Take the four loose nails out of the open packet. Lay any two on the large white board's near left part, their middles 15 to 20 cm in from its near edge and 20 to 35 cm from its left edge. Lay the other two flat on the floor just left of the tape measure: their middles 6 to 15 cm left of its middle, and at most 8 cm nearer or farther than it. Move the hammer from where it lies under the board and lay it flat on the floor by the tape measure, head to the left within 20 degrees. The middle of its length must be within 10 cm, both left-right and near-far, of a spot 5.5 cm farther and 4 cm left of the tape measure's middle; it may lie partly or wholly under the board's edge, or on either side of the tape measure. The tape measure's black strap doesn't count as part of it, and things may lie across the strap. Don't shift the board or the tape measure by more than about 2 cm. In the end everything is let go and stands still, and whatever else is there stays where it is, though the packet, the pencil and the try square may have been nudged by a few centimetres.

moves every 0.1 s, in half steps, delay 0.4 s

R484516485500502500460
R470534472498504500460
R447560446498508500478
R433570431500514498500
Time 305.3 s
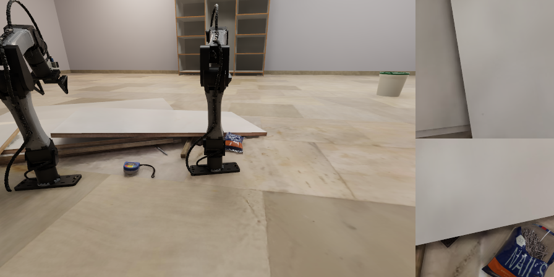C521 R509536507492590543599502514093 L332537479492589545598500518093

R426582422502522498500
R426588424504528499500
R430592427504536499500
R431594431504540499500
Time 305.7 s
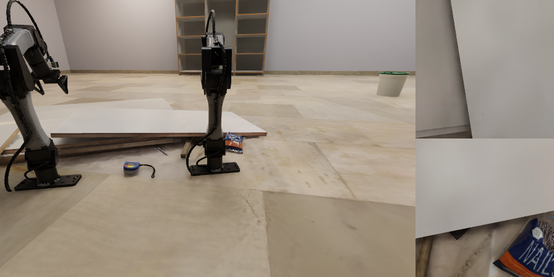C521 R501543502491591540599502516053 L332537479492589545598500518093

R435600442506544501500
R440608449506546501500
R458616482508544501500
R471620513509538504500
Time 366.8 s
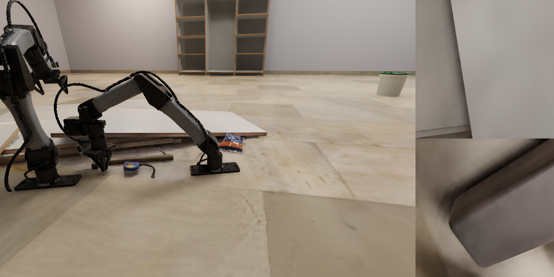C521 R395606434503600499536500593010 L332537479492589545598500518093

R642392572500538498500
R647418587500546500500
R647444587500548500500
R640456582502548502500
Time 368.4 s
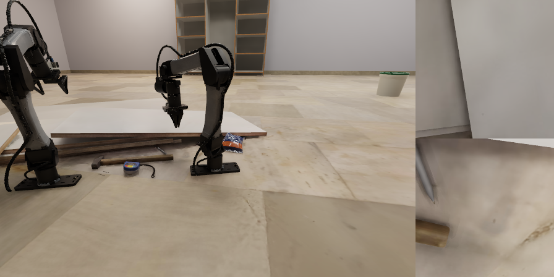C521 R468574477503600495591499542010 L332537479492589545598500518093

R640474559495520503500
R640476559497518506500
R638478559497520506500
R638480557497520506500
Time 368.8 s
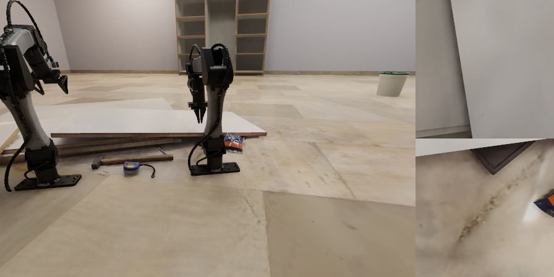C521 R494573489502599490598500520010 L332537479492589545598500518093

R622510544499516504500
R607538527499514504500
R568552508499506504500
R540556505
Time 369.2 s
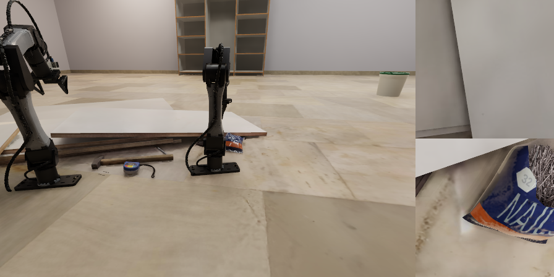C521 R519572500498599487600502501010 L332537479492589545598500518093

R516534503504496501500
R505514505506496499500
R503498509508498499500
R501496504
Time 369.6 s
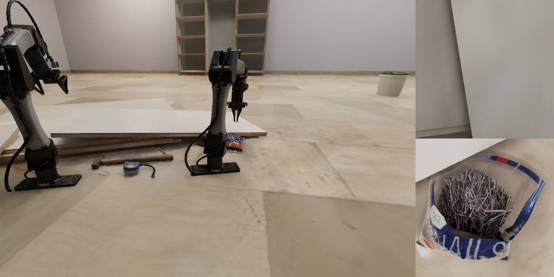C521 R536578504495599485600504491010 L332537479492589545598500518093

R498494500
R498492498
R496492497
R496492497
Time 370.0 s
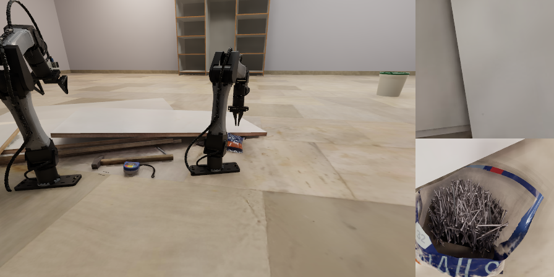C521 R537582505495599485600504493010 L332537479492589545598500518093

R496492497
R496492497
R497492495
R497492495
R499492496
R498490498
R498490498
R505508505509500497500
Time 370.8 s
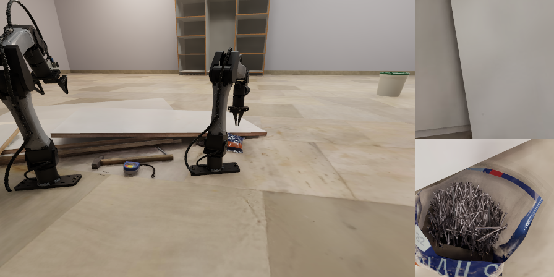C521 R538583505496599486600503493010 L332537479492589545598500518093

R510528512515500495500
R515544517520500491500
R518544525524498490500
R519532530524498490500
R519524528522500492500
R516514523517500493500
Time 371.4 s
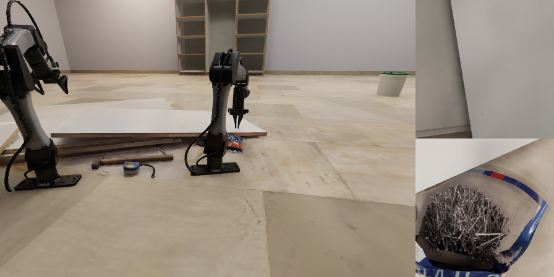C521 R537587505496599486600503494010 L332537479492589545598500518093

R513510519513500494500
R509500516511500496500
R508496512509500497500
R505492507506502499500
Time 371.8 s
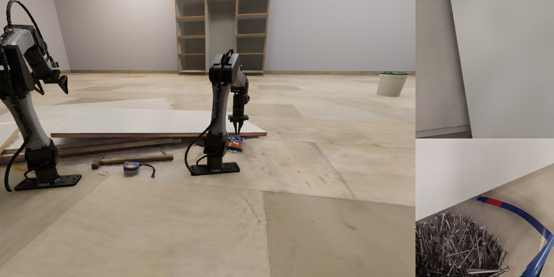C521 R539595506498600492600501495010 L332537479492589545598500518093

R503492505
R504492503
R504492503
R504492503
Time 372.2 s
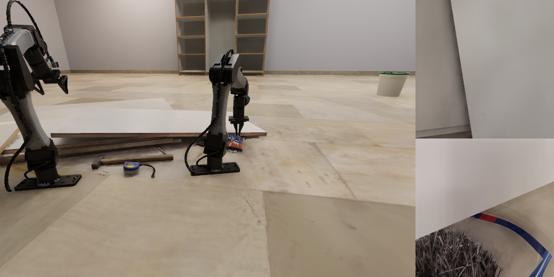C521 R540597507500600495600500495010 L332537479492589545598500518093

R504492503
R504492503
R501492504
R501494504
R499494504
R499494504
R498508500498500502500
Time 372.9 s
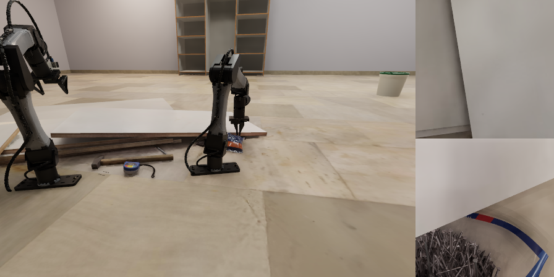C521 R540597507500600495600500494010 L332537479492589545598500518093

R496522497493500503500
R495530495489500504500
R495536493487500506500
R494536491487500506500
R494532491489500506500
R493530493489500506500
R494530491489500506500
R494532491489500506500
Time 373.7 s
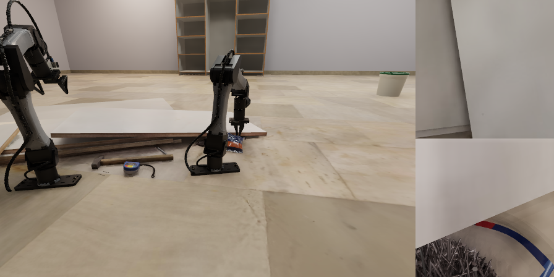C521 R540600507498600492600501494010 L332537479492589545598500518093

R494530491489500506500
R495524493491500505500
R495518493493500503500
R495516493493500503491
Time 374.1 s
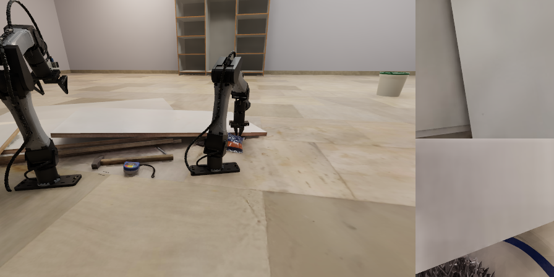C521 R540602506497599489600503494010 L332537479492589545598500518093

R495516493493500503491
R493516493493500505500
R493516493493500505500
R493516493493500505500
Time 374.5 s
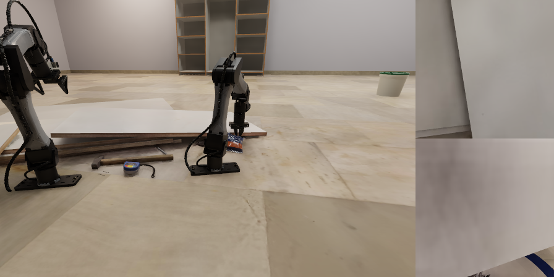C521 R540604506496599487600503494005 L332537479492589545598500518093

R496500497495500503500
R500482500498500502500
R507458505
R514432513
R514402513
R508386503
R496396489493500503500
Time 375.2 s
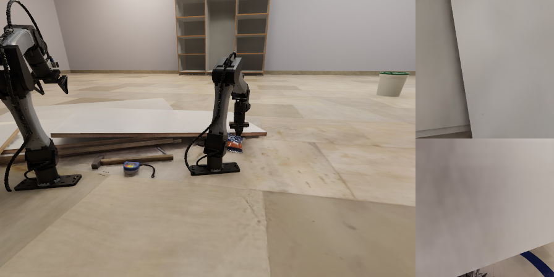C521 R540603506496599486600503494000 L332537479492589545598500518093

R489410480493500505500
R486442473491500505500
R490466478493500505500
R491482484493500503500
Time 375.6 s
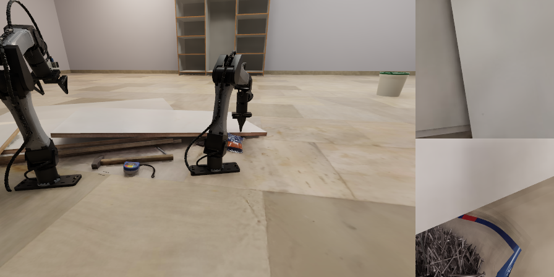C521 R544590511498599490600502494000 L332537479492589545598500518093

R494486491
R497486495
R498486498
R498486500
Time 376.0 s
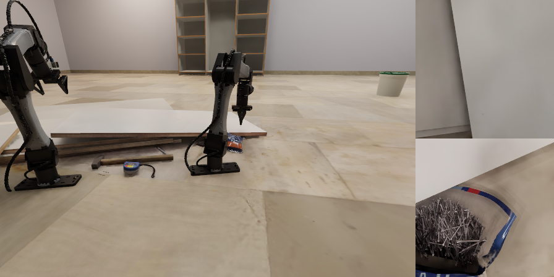C521 R543582509496599487600503493000 L332537479492589545598500518093

R498486500
R498486500
R498488500
R498488500
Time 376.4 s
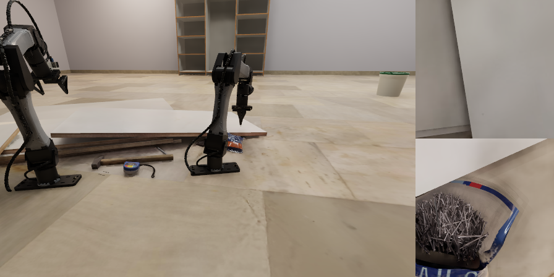C521 R543582508496599486600503493000 L332537479492589545598500518093

R498490500
R498490500
R498490500
R498490500
R498490500
R498490500
R498492500
R498492500
R498494500
R498494500
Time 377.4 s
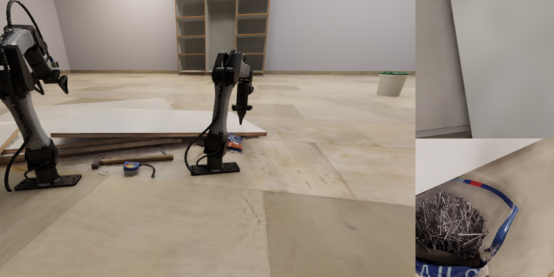C521 R542582508496599486600503493000 L332537479492589545598500518093

R500494502
R500494502
R500496502
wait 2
R471492503504492499500
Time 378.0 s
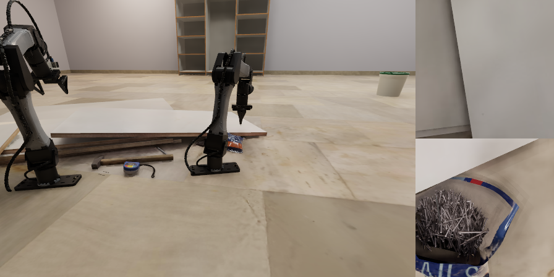C521 R542581508496599486600504493000 L332537479492589545598500518093

R444486504507484497500
R397478508513470496500
R366478511515462495500
R345478513519458495500
R340478518523458498500
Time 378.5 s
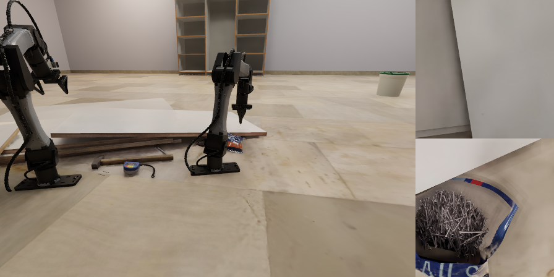C521 R541580508496599487600503495000 L332537479492589545598500518093

R340480518524458500500
R340480520524460502500
R338482520525460506500
R336482522525458508500
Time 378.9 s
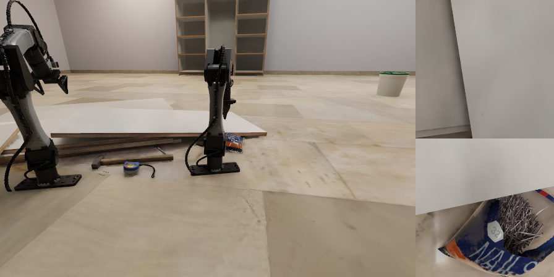C521 R522574509501600494599500517000 L332537479492589545598500518093

R333476525528456511500
R328470531530454513500
R325472534530452515500
R323480534528450515500
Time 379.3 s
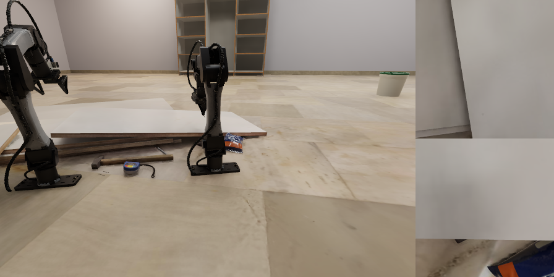C521 R490569510500600507588496547000 L332537479492589545598500518093

R320488531526448513500
R318488529526444513500
R312486528528442513500
R312484528530440511500
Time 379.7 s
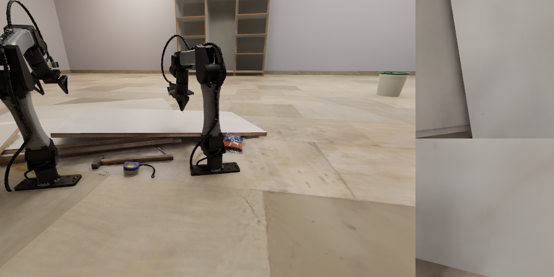C521 R463563511490598520571493570000 L332537479492589545598500518093

R311486525533436510500
R309488521535434510500
R310492519537434509500
R308494517537434507500
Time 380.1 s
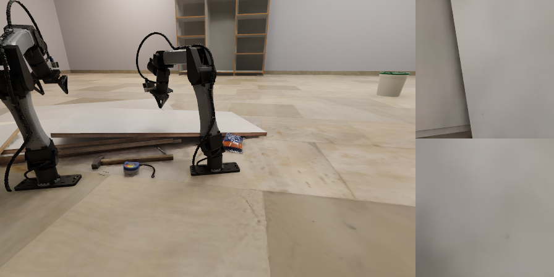C521 R435559511478594526547487587000 L332537479492589545598500518093

R324520520533444506500
R342550523530452503500
R390586523520468500500
R418600528514480500500
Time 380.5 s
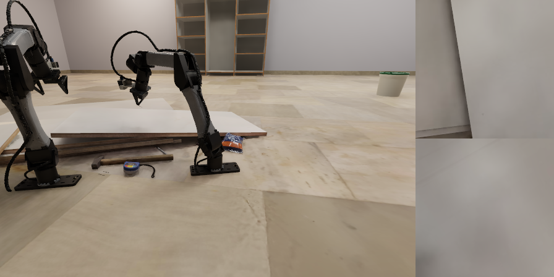C521 R407556512463588530516474595000 L332537479492589545598500518093

R449586525510490502500
R462570522509494506500
R469562517507496505500
R473556514505498505500
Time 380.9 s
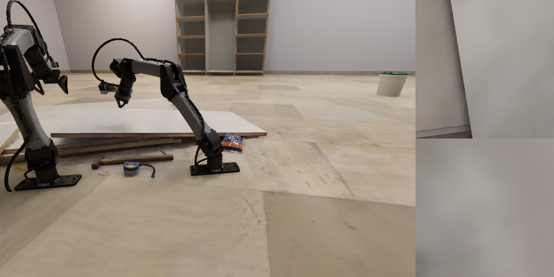C521 R387560513456584531496463593000 L332537479492589545598500518093

R473528514506500509500
R474516512506500509500
R478510510507500507514
R478506508505500507509
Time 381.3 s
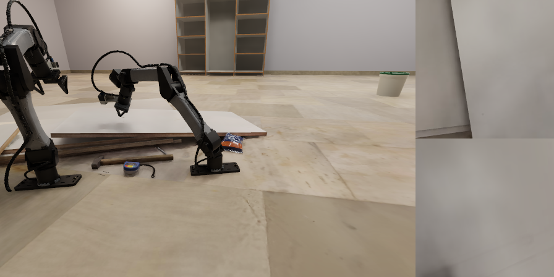C521 R384572515457585530491462592000 L332537479492589545598500518093

R481508507505500507506
R483508507503500505500
R483510507503500505500
R483510505503498505500
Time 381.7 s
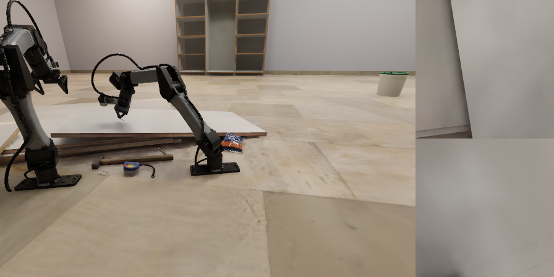C521 R383574515456584531491461592007 L332537479492589545598500518093

R483510505503498505500
R492484501
R500460498501500504500
R544438492492508497500
R583418488487514492500
R629440480477524482500
R661466484470532474500
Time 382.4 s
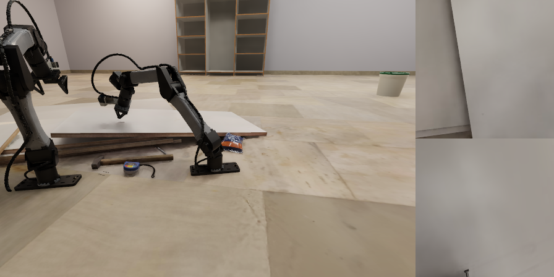C521 R383574515456584531491461592009 L332537479492589545598500518093

R678496483463536469500
R681528475458536462500
R670540471456534462500
R658536467460532464500
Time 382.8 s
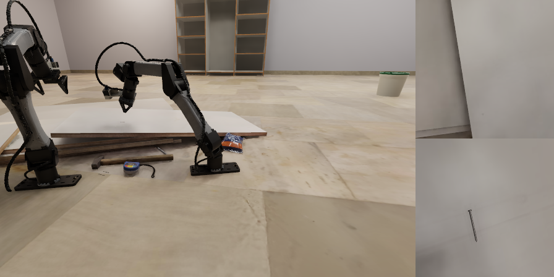C521 R392565513462588529493466594009 L332537479492589545598500518093

R627524470466526474500
R600516473473522481500
R554508479481512491500
R523510484489506496500
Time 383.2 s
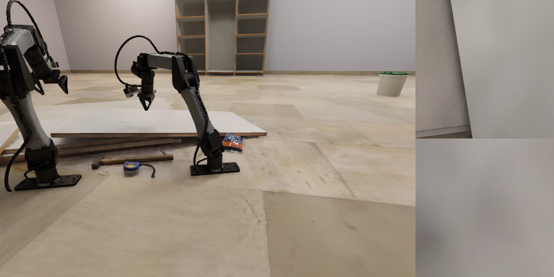C521 R420563513482597519507482598009 L332537479492589545598500518093

R504510489492504499500
R499510492494502501500
R497510491
R497510493
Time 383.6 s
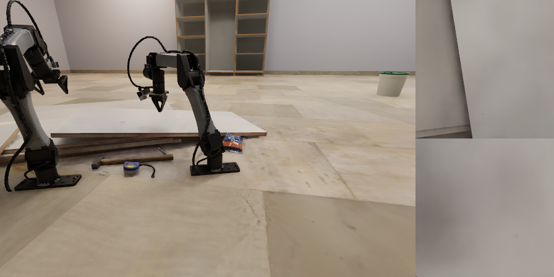C521 R439565510496600507517494598009 L332537479492589545598500518093

R497508493
R497510495
R497508495
R497508495
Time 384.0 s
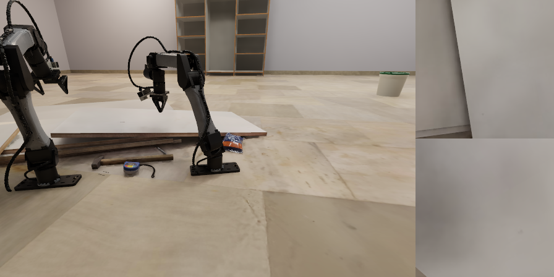C521 R439565510497600505518495598009 L332537479492589545598500518093

R497508495
R497508495
R497508495
R497508495
R527510497495518503500
R558510496493534503500
R602508500491556505500
R623500507493570505500
R641502507493582507500
R649506506493590505500
R654512503491592505500
R656512503491594505500
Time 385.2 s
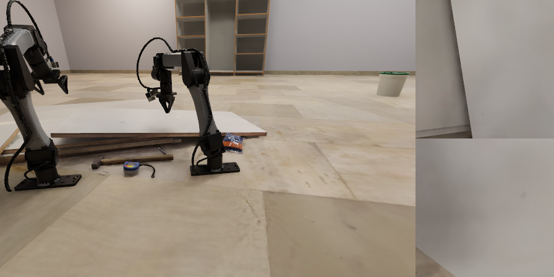C521 R452566509499600502534499594009 L332537479492589545598500518093

R656514503489594504500
R656514501487594506500
R657514497487592506500
R658516493484590507500
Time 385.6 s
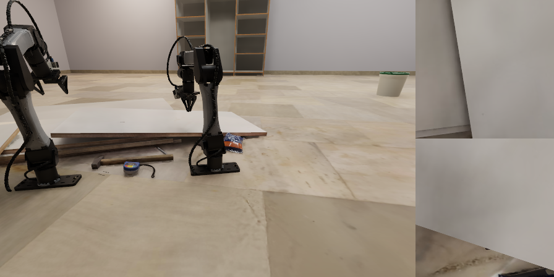C521 R479565510498600499574502568009 L332537479492589545598500518093

R638542490486576508500
R621570495486564510500
R575588499490538510500
R542598505494520509500
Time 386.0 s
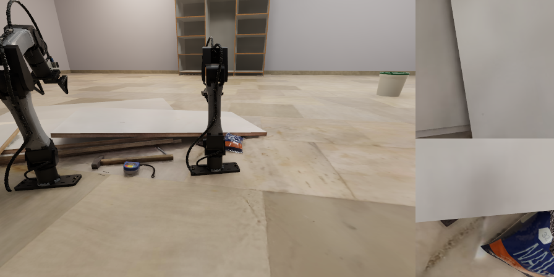C521 R508565511496600498598505521009 L332537479492589545598500518093

R512572510499506508500
R503544517503502505500
R501526518
R500524512
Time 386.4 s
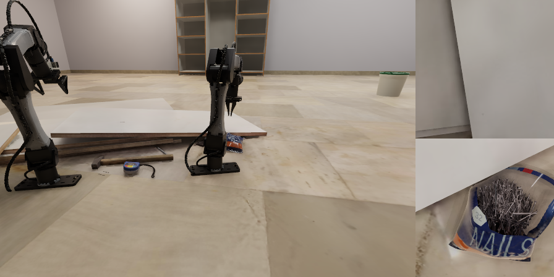C521 R529572508492599494599508487009 L332537479492589545598500518093

R499524508
R497524504
R498520502495500505500
R498518502
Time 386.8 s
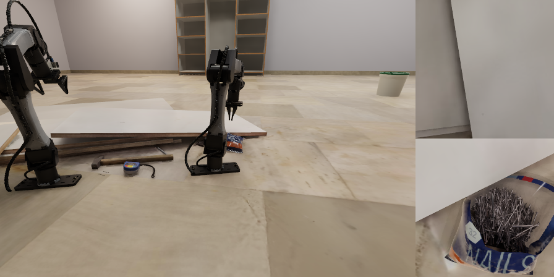C521 R529576509491599495599508486009 L332537479492589545598500518093

R500518502
R500516502
R500514502
R500512502
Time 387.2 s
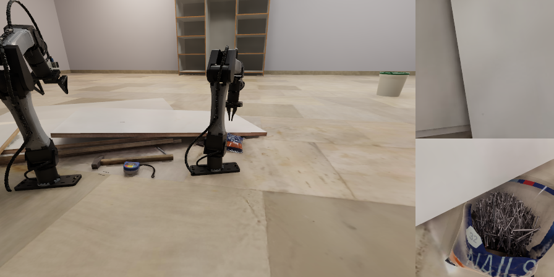C521 R529577509490599496599509486009 L332537479492589545598500518093

R500512502
R500510502
R500508502
R500506502
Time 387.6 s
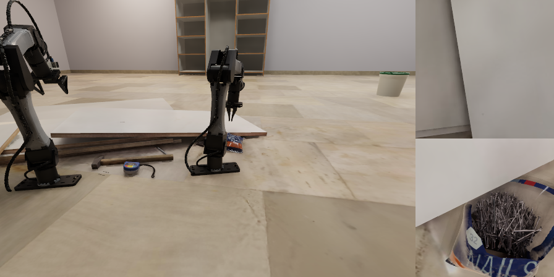C521 R529577509490599495599509486009 L332537479492589545598500518093

R500506500
R500506500
R500506500
R500506500
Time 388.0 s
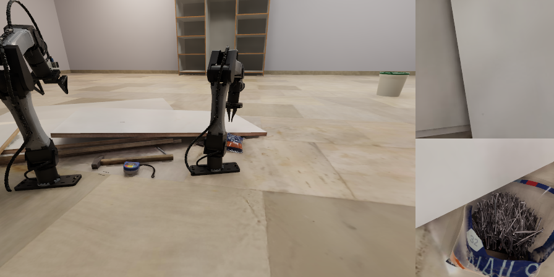C521 R529578510489599494599510486009 L332537479492589545598500518093

R500506500
R500506500
R500506500
R500504500
R500504500
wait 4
R505520507509500495500
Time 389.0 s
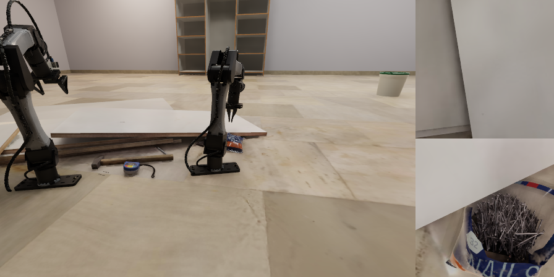C521 R529579510489599494598510486009 L332537479492589545598500518093

R511538516519498493500
R515550521524498490500
R521540532531498487500
R520526536531498487500
R518520534526498488500
R516510527520500491500
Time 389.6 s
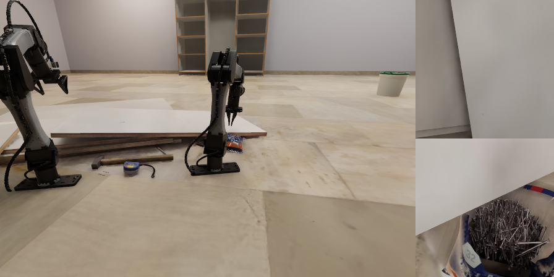C521 R529585509488599494598511486009 L332537479492589545598500518093

R512504522516500493500
R511496518513500494500
R508492512509500495500
R507490507507500495500
